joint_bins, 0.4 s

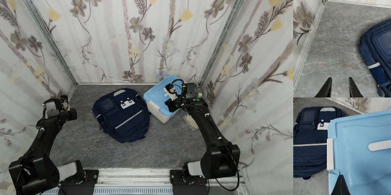R joints 6 79 71 -42 -27 -21, 354 -190 232, 52 52 -68, 63 -77 -10, 0. L joints 19 69 48 -25 6 5, 327 401 162, 69 13 -72, 19 -98 1, 30. Camera -134 -64 880, 63 -1 -77, 0 -100 1

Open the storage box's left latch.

138 132 131 131 143 118 0 128 128 128 128 128 128 80
